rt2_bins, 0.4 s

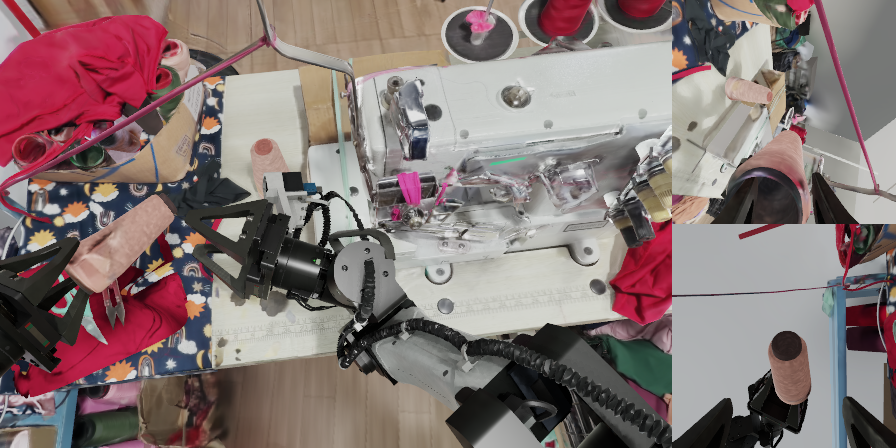R 302 193 213, 23 96 19, -8 21 -97, 80. L 263 307 240, 86 -37 -34, 38 5 92, 39. Camera 133 36 649, 40 2 -92, 2 -100 -1

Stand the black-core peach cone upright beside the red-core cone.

0 130 135 129 127 129 126 37 127 128 128 128 128 128 255
